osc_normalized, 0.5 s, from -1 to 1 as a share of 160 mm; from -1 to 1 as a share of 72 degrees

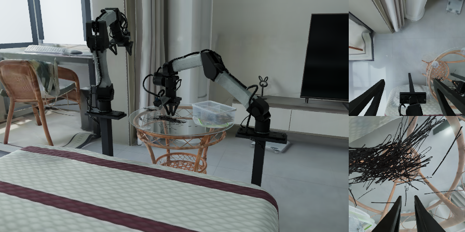R 126 76 13, 0 -1 -100, 35 94 -1, 25. L 273 446 300, 44 -1 -90, 1 -100 1, 94. Camera -1223 -476 447, 89 35 -29, 37 -93 1

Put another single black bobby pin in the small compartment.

[0.000, -0.006, -0.010, -0.007, -0.002, 0.001, 0.62, 0.000, 0.000, 0.000, 0.000, 0.000, 0.000, -1.00]
